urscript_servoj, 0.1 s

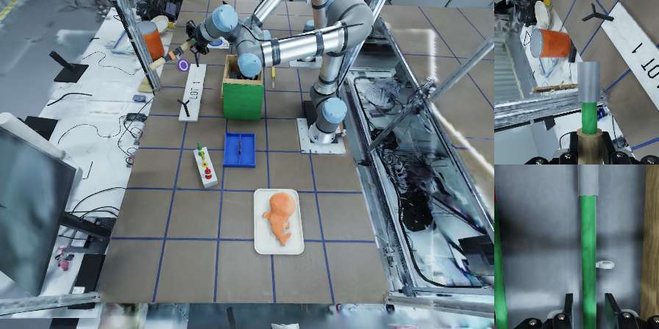R joints 115 -66 107 -124 -85 -243, 420 -4 33, -15 1 -99, -99 4 15, 30. L joints -80 -98 -92 -42 53 127, 696 190 431, 58 -53 -62, -49 38 -79, 24. Camera 455 1131 1014, -2 -48 -87, -100 -1 3
servoj([2.0115, -1.1512, 1.8602, -2.1705, -1.4880, -4.2367]) # right
rq_move(165) # right
servoj([-1.4047, -1.7097, -1.6046, -0.7337, 0.9182, 2.2132]) # left
rq_move(183) # left

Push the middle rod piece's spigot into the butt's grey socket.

servoj([2.0139, -1.1448, 1.8636, -2.1796, -1.4876, -4.2362]) # right
rq_move(164) # right
rq_move(255) # left
